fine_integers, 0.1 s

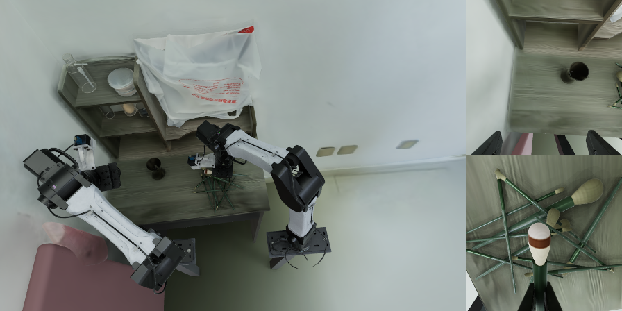R 245 14 86, 1 11 -99, 99 -15 -1, 10. L 186 341 273, 56 5 -83, 9 -100 0, 77. Camera -152 -14 965, 47 -2 -88, -8 -100 -2
24503,1411,8640,-23131,-19974,-1220,965,18551,34101,27342,-29742,-1312,-9173,7726

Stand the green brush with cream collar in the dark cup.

25088,4973,11074,-21136,-18912,-3672,340,18532,34121,27328,-29740,-1314,-9165,7840
